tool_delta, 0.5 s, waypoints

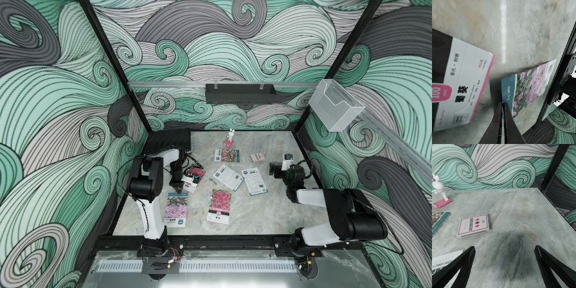R 374 715 441, 4 41 91, 100 -1 -4, 90. L -203 766 304, 0 88 -47, 1 -47 -88, 2. Camera 795, 0 77 64, 100 0 0

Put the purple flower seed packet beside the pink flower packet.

R500500500 L499500507498499500498
